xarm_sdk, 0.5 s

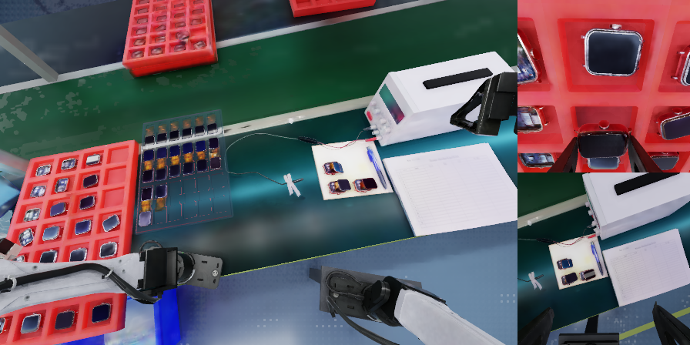R 272 -277 297, 47 -1 -89, -1 -100 1, 92. L -106 571 42, 1 -1 -100, 31 -95 1, 45. Camera 57 3 547, 37 12 -92, 15 -99 -7
right.set_servo_cartesian([271.9, -276.7, 296.9, 179.6, -27.7, -0.5])
right.set_gripper_position(848)
left.set_servo_cartesian([-105.7, 571.4, 42.3, 179.3, -0.1, 18.0])
left.set_gripper_position(413)

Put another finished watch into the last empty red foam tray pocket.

right.set_servo_cartesian([271.9, -276.6, 296.9, 179.6, -27.8, -0.5])
right.set_gripper_position(850)
left.set_servo_cartesian([-102.9, 569.1, 38.0, 179.1, 0.0, 18.0])
left.set_gripper_position(317)
